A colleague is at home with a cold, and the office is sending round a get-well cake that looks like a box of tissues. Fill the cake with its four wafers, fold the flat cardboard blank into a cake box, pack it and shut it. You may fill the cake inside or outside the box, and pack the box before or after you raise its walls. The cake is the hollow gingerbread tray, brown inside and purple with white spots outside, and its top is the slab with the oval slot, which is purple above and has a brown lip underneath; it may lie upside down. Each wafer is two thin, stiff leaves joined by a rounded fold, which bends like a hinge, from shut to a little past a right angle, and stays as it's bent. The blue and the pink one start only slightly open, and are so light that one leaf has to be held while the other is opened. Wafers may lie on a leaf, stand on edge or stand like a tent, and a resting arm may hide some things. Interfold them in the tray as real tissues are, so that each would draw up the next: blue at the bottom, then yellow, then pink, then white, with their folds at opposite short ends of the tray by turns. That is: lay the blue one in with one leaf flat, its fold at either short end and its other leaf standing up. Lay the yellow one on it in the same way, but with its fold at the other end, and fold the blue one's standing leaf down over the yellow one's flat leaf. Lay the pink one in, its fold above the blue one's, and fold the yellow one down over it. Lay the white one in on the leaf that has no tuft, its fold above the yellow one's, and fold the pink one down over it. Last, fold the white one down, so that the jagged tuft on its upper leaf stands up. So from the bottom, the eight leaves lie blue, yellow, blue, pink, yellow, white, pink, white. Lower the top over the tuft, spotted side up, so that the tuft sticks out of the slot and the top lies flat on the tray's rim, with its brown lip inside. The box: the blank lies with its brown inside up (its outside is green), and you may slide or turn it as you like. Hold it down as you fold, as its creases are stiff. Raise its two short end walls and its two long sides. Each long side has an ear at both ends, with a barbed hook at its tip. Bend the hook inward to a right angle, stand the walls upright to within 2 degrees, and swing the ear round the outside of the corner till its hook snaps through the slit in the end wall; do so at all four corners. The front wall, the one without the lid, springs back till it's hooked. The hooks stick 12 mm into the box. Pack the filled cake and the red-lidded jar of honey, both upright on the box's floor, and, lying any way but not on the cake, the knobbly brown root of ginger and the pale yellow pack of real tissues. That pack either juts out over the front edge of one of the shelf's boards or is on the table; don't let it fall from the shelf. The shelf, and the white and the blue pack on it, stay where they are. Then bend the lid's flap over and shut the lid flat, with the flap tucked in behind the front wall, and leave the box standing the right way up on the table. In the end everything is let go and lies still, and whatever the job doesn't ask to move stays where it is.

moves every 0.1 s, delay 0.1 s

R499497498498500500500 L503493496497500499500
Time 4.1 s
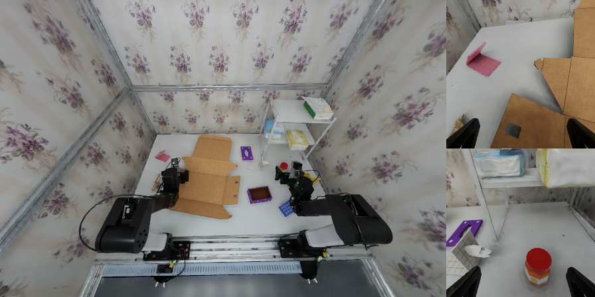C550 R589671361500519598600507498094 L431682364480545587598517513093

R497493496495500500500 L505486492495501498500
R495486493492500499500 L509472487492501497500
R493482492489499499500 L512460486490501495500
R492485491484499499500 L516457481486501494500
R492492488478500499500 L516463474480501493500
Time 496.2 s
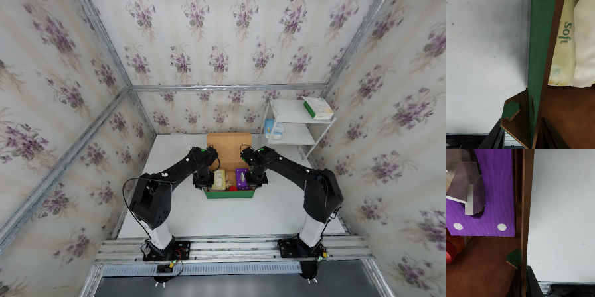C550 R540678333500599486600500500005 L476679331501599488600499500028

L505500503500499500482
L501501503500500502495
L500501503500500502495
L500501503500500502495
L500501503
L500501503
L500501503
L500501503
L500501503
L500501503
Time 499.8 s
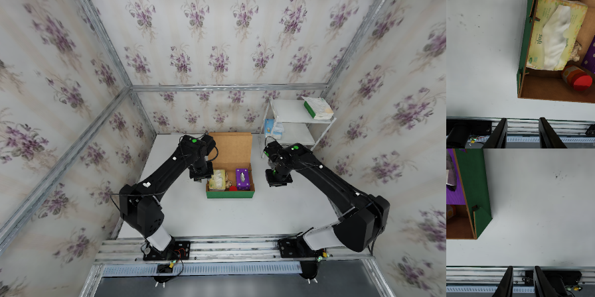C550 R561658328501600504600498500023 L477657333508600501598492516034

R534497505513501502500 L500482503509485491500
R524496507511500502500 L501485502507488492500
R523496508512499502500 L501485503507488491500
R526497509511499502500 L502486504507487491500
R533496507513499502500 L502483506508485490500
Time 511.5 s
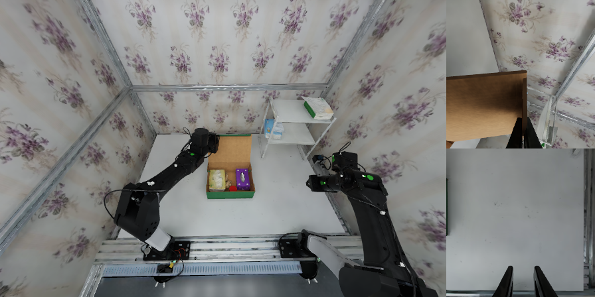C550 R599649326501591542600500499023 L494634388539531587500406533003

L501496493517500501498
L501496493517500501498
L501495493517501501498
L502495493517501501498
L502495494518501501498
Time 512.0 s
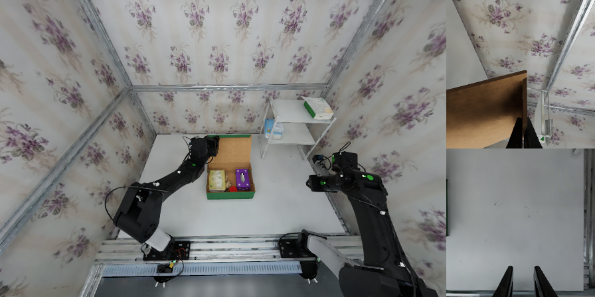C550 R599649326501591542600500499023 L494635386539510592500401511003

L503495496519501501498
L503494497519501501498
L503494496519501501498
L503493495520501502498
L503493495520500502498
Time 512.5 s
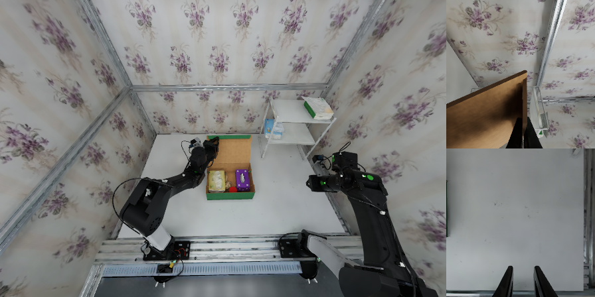C550 R599649326501591542600500499023 L493635386539493592501400492003

L503493494521501502498
L504491490520501501498
L504489486519501501498
L504488484516501501498
L505487484514502501498
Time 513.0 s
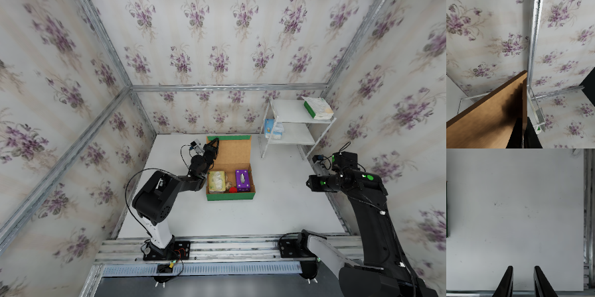C550 R599649326501591542600500499023 L493635384538474589501404471003

L505488487511502501498
L505488489509502501498
L505489492507502501498
L505489493506502501498
L505490494505502501498
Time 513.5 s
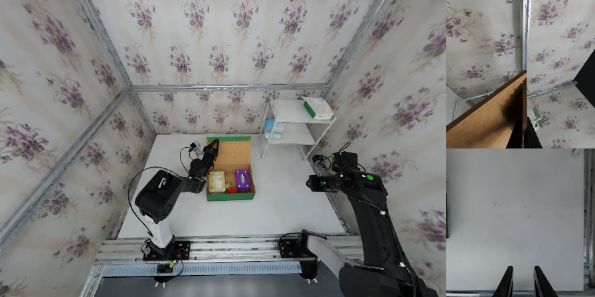C550 R599649326501591542600500499023 L493635382538469587502406466003

L505490494505502501498
L505490494505502501498
L505490494505502501498
L505490494505502501498
L505491495505502501498
L505492495504502501498
L503494497503502501498
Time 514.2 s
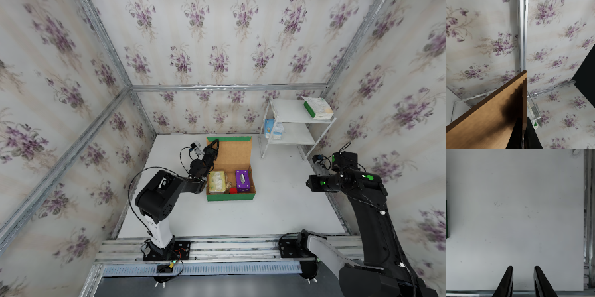C550 R599649326501591542600500499023 L494633381538467586502407464003

L502495498
L502495498
L502496498
L502496498
L502496498
L502496498
L502496498
L502496499
L502496499
L501497499
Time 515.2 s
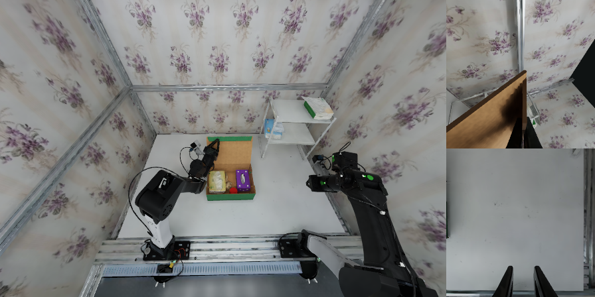C550 R599649326501591542600500499023 L494633381539466586502407463003

L501497499
L501498500
L501498500
L501498500
L501498500
L501498500
L501498500
L501498500
L501498500
hold
R491496494503496499476 L501498500
R482491489507492498476 L501498500
R469485481512488496492
R463480477515485494500
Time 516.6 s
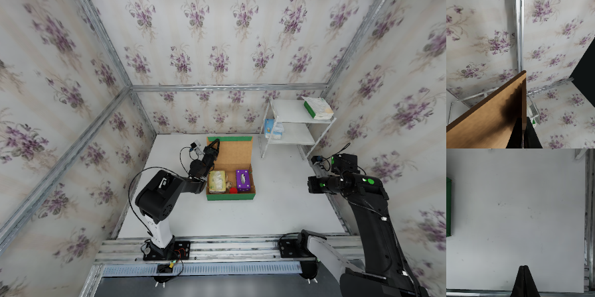C550 R594646323499587549600498507000 L494633380539466586502407463003

R464481476515486494500
R469484478513489494500
R477490482510493494500
R482494486508497494500
R489496490508501495500
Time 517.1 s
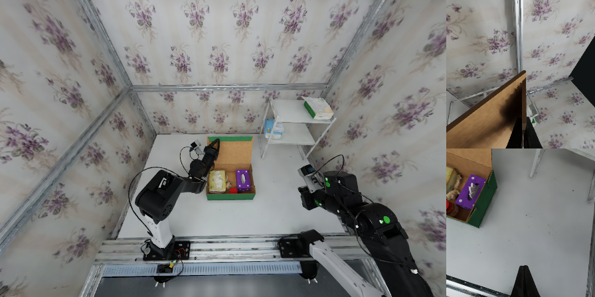C550 R577638314488576564594489531000 L494632380540466585502407462003

R492495492509502495500
R494495495510504496500
R493495497510504496500
R490497498511503496500
R488497499513503495500
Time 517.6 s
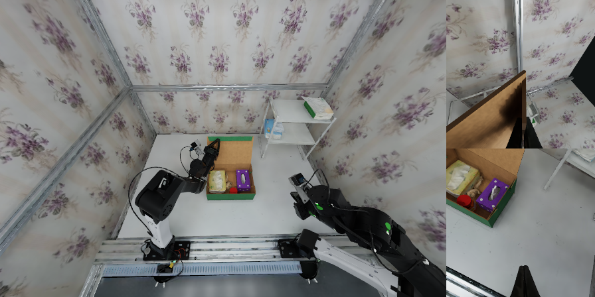C550 R566637308480569569588482543000 L495632380540466585502407462003

R477503501516500494500
R469506503518499494500
R459514508521497494500
R450516513523496497500
R446521517523494500500
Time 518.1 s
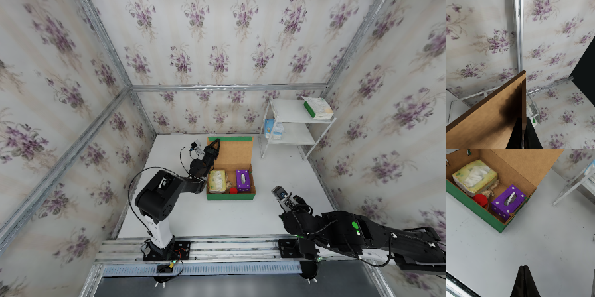C550 R553644305478562575579466552000 L495632380540466585502407462003

R442522519522492502500
R441520519520491503500
R439517518519490504500
R440514517518490505500
R442514517518490505500
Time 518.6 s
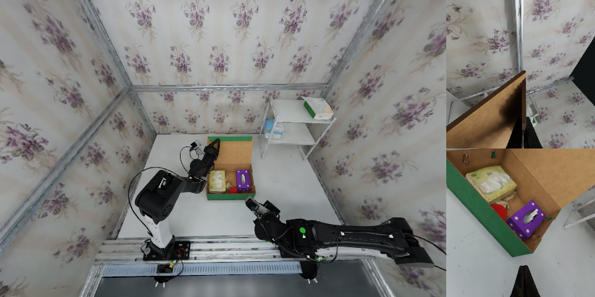C550 R533662309471550581567449555000 L495633380540466585502407462003

R444511517517491506500
R444510516517490507500
R446509515516490507500
R448508513515490508500
R452503511513491508500
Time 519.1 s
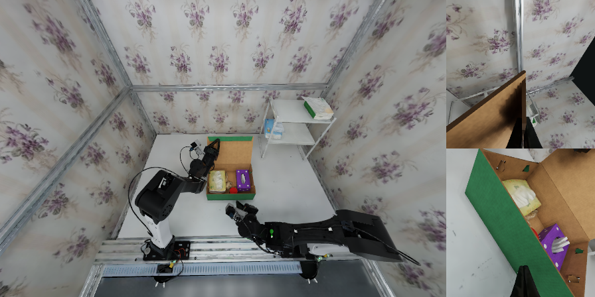C550 R513678314461539583554436555000 L495633380540466585502407462003

R458501510512492508500
R465495509510494508500
R468492508509495509500
R475488507507497509500
R481489506505498507500
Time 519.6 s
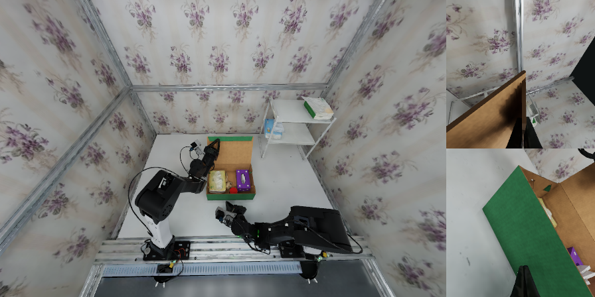C550 R503684316453532583549432554000 L495633380540466585502407462003

R488490505504499506500
R491491504503500505500
R494494504502501504500
R495495504501501503500
R496495504501501503500
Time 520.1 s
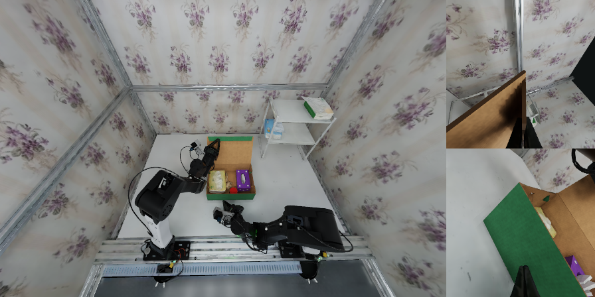C550 R500682317450528582550432553000 L495633380540466585502407462003

R496496504501501503500
R496496504501501502500
R496496504501502502500
R497496504501502502500
R497496504501502502500
R498497503
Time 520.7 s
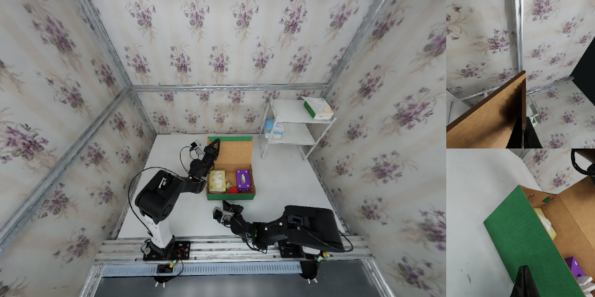C550 R500682317450528582551432553000 L495633380540466585502407462003

R498497503
R498497504
R498497503
R498497503
R498497504
R498497504
R498497503
R498497503
R498497503
R498497507
R498497511
R498497514
R498498514
R496498511
R495498508
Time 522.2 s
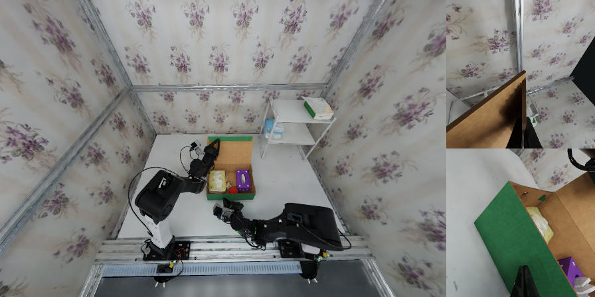C550 R500682321452528583552432552000 L495633380540466585502407462003

R495498505 L499500495
R495498503 L500501491
R496497503 L499501486
R496497503 L501501484
R497497503 L502502484
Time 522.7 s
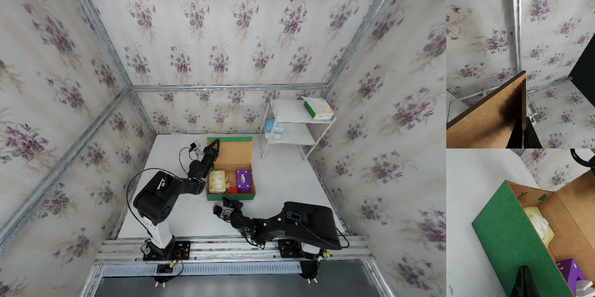C550 R500682321451528583551432553000 L494632378540466585502408462003

R497497503 L502503484
R497497503 L502504485
R497497504 L502505484497500500498
R497497504 L502506485497500500498
R497497504 L502507486497500500498
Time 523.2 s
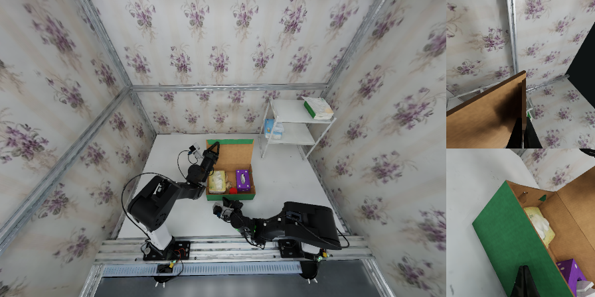C550 R500682321451528582551432553000 L494630372540464585502408461003

R498496504502501502500 L502508491497500500498
R498496504502501502500 L502509492497500500498
R498496504502501502500 L502509491497500500498
R499496504501501503500 L502509490497500500498
R499496503501501503500 L502508492497500500498
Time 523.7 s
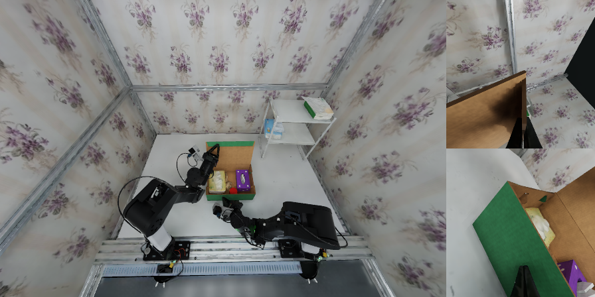C550 R499682321450527582550432553000 L494629368540465585502408461003

R499496503 L502508493497500500498
R499496503 L502509492497500500498
R499496503 L502509494497500500498
R499497503 L502509496497500500498
R499497503 L502509498497500500498
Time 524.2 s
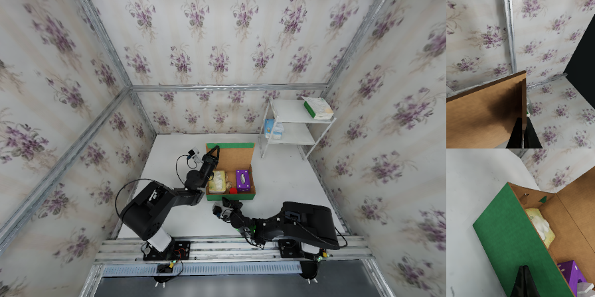C550 R499682321450527582551432553000 L494629366540465585502408461003

R499496503 L502509498497500500498
R500496504 L502509498497500500498
R500497504 L502508499
R500497503 L502506500
R500497503 L503504500
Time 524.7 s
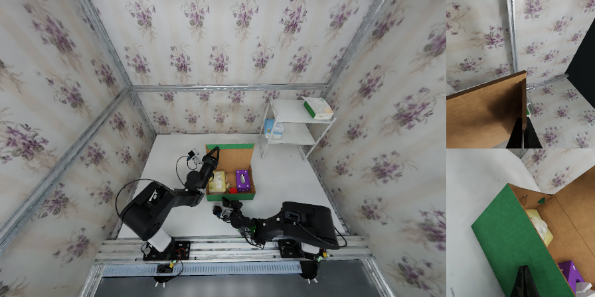C550 R499682321450527582551432553000 L494631365539466586502408462003

R500497503 L503504500
R500497503 L502504500
R500497503 L503504500
R500497503 L503503500
R500497503 L503503500
R500497503 L502503500
R500497503 L502503500
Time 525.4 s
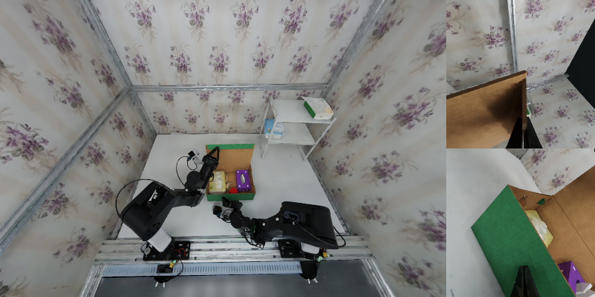C550 R499682321450526582551433553000 L494631365539466586502407462003

R500497503 L502503500
R501497503 L502503500
R500499501 L502503500499501501514
R500500500500500500500 L502503500499501501514
L502503501499501501511
L499504503
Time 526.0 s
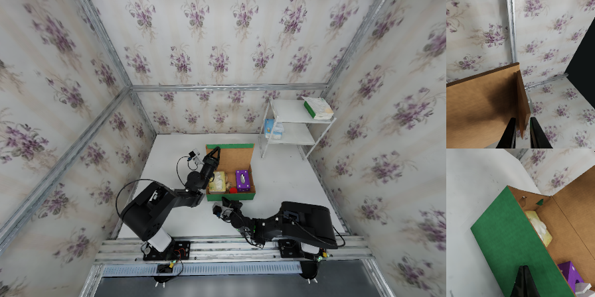C550 R499682321450526582552433553000 L495630364540466585501408462016

L493508495498500503500
L488512486499500505500
L484511482500502512500
L484508484502503518500
L485505490503504524500
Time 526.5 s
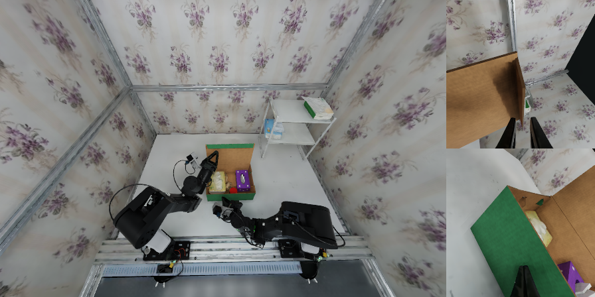C550 R499682321450526582552433553000 L492631358543467584504408462016

L487510495502505529500
L491518498499506532500
L494524499497507534500
L496528500496507534500
L496528501496507534500
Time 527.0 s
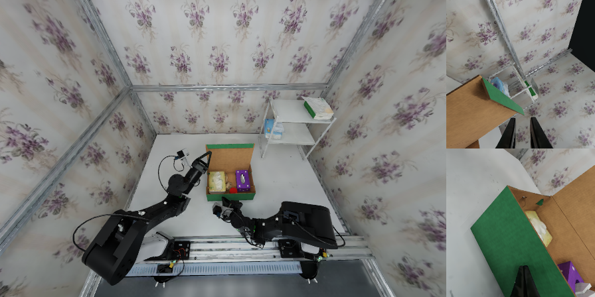C550 R499682321450526582552433553000 L485626353555472578525416452016

L495525502496507534500
L494518502498507533500
L492515501499508532500
L491517500499508532500
L491519501499508531500
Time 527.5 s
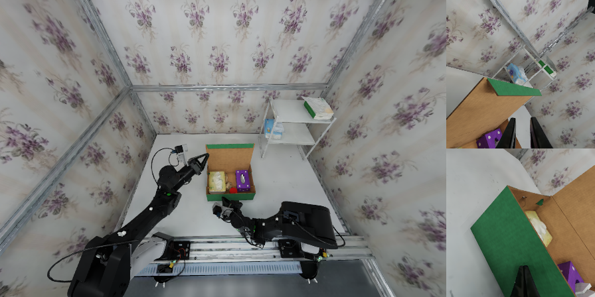C550 R499682321450526582552433553000 L482628352567491574549431447016

L490518501499509531500
L489517503500510530500
L488515503502511529500
L489517505503512527500
L489520507502513527500
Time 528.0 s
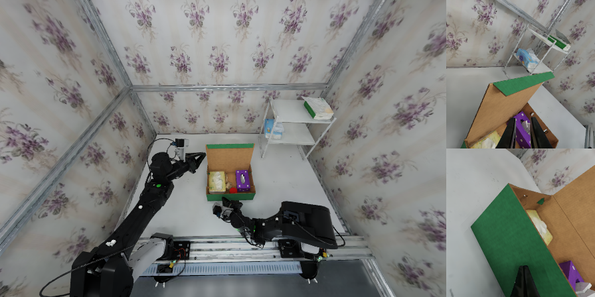C550 R499682321450527582551432553000 L478628353574512566564457436016

L489522511503515525500
L488519512505516524500
L489518514506518521500
L490518515507519519500
L491517518508521517500
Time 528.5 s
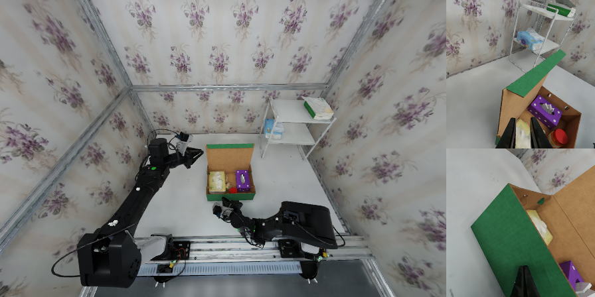C550 R499682321450527582551432553000 L475631359579527554560482422016

L491517519508522515500
L492516522508523512500
L492517522508524509500
L493517520507524506500
L494516515505521504500
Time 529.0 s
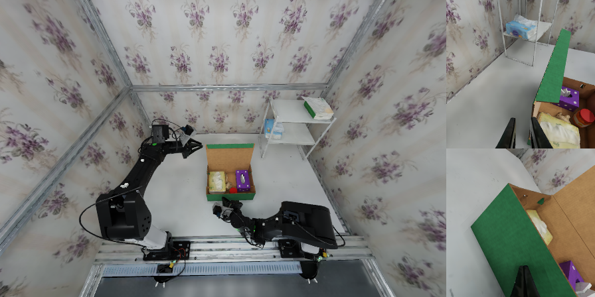C550 R499682321450527582551432553000 L474634372586534537538505408016

L494514508502517502500
L495512503500514500500
L494510502498512499500
L493510503497510498500
L493511500495507497500
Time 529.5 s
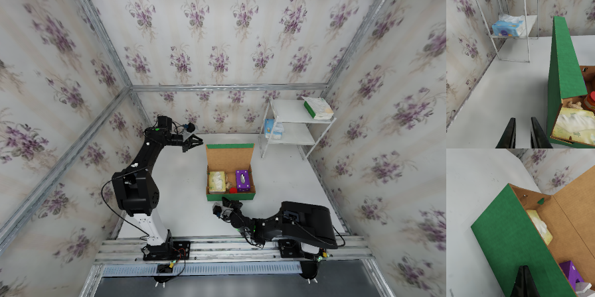C550 R499682321450527582551432553000 L474635378590536524520516403016

L492511499494506497500
L493510500494506497500
L493508503495505497500
L492509501494504497500
L492510499492503496500
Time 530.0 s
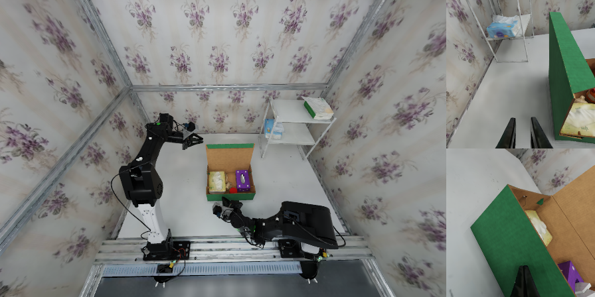C550 R499682321450526582552433553000 L474636380591537520513520403016

L492508499492502496500
L492508499492501496500
L493508498492501496500
L493508499492501496500
L493508499492500496500
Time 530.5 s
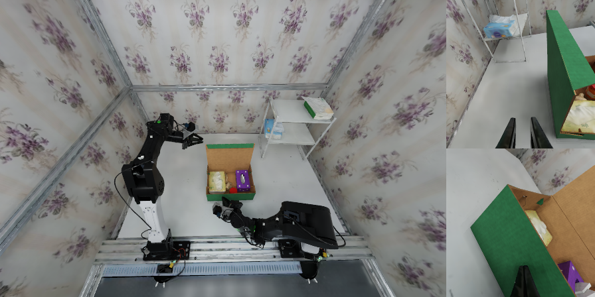C550 R499682321450526582552433553000 L474636380591537517510521403016

L493508499491500496500
L493508498491500495500
L493508498491500495500
L493508499491499495500
L492508499491499496500
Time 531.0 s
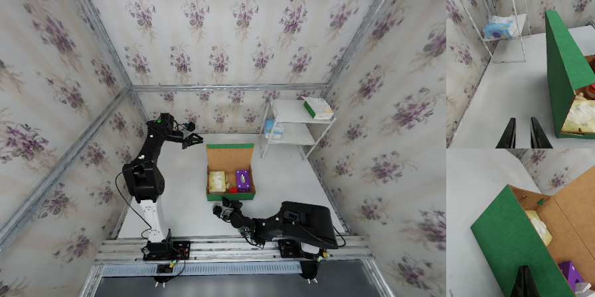C550 R499682321450526582552433553000 L474636380591537516509521403016

L492508499491499496500
L493508499492499496500
L492508499492499496500
L492508500492499496500
L492508499492499496500
L492508499492499496500
L492508500492499496500
L502510500492499496500
L512512501492498496500
L521514501491498496500
L527508500493498497500
L528500501497497498500
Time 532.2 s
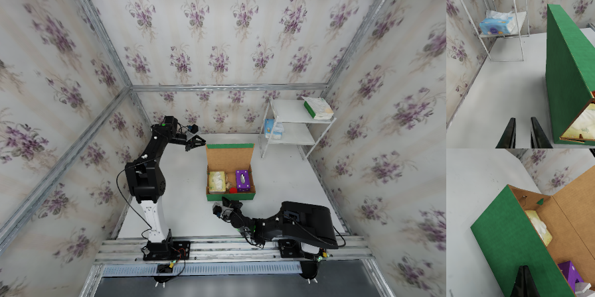C550 R499682321450526582552433553000 L480642380592536514509515402016

L525498503498496498500
L517498495497495500500
L511498488496495501500
L502497477495495503500
L498494471496496504500
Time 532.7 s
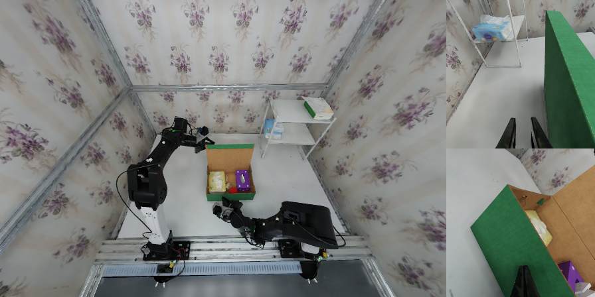C550 R499682321450526582552433553000 L489642377592536516511516402016

L499495465495498504500
L500497462494499505500
L500502460493499505500
L498507460491499506500
L498512459490499507500
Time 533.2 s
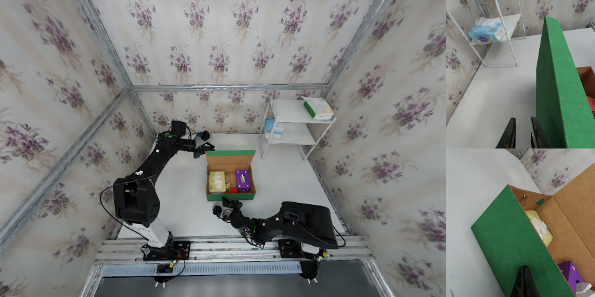C550 R499682321450526582551433553000 L490638366589541520513521403016

L499513457489499507500
L499517455489499507500
L499519454489499507500
L500523456488499507500
L500526458488499507500
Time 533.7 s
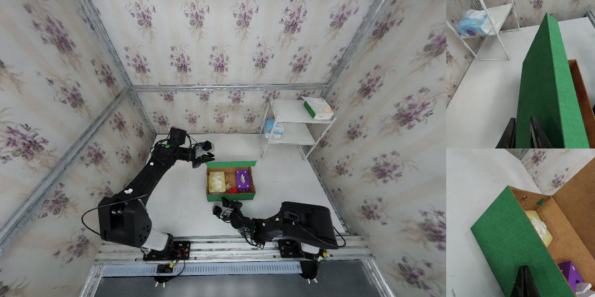C550 R499682321449526582551433553000 L490639352585548522512523403016

L499530460487499507500
L498533462487498507500
L498535464487498507500
L497537466487497508500
L497540469487497508500
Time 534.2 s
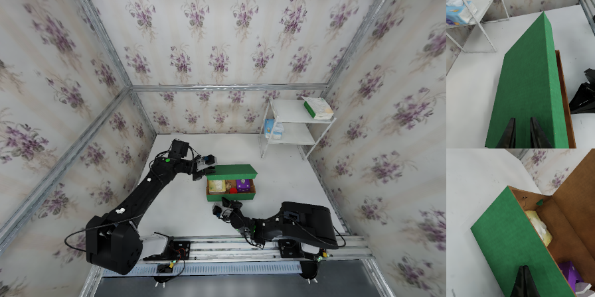C550 R499682321449526582551433553000 L491647340581554521511522403016

L496542471488497507500
L495544475488497506500
L494545478488497505500
L494543480488497505500
L494541481488498505500
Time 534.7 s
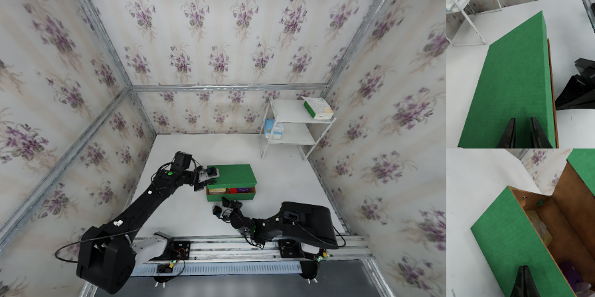C550 R499682321449526582551433553000 L491658332579557522511522403016

L494536485489498505500
L494533487489498504500
L494532488488498505500
L493532489488498505500
L493532490488498505500
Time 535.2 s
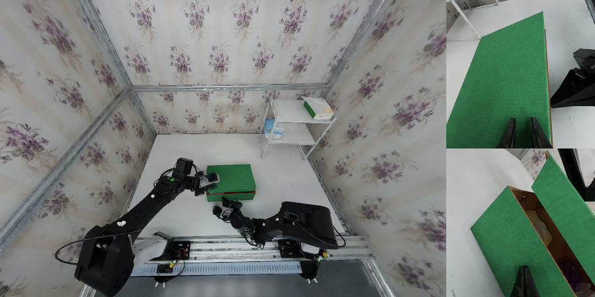C550 R499682321449526582551433553000 L492663330579557522511522403016

L493534490488498505500
L493532490487498505500
L493532490487498505500
L493533491487498505500
L493533491487498505500
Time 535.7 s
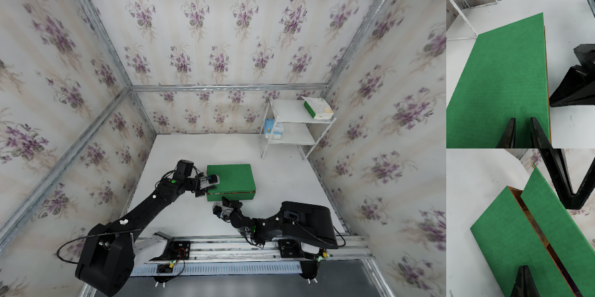C550 R499682321450526582552433553000 L492666330579557522511522403016

L493533491487498505500
L492532491488498505500
L492529491488498505500
L492527491488498505500
L492525492488498505500
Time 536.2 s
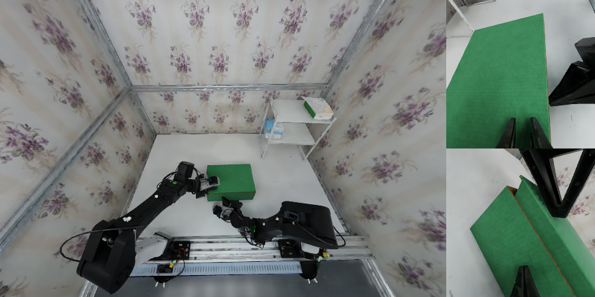C550 R499682321450526582552433553000 L492669330579557522511522403016

L492525491488498505500
L492525491488498505500
L492525491488498505500
L492525491488498505500
L492525491488498505500
L492525491488498506500
L492525491488498506500
L491525491488498506500
L491525491488498506500
L492525491488498506500
L500500500500500500500
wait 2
L497503500
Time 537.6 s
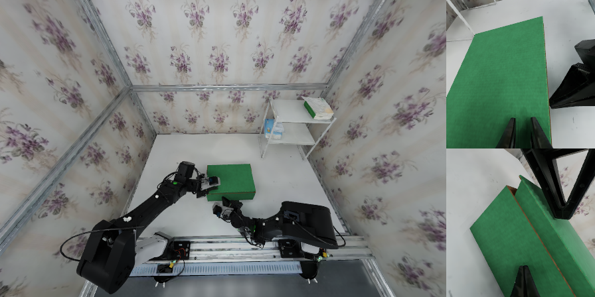C550 R499682321450526582552433553000 L493668330580555522510525404016

L496506499497499501500
L496506499496499501500
R503498494500500500520 L496506498495499505500
R506496489500500500520 L497506498493499509500
R509494485500500500514 L497506498491499513500
R511491483 L497504499490499516500
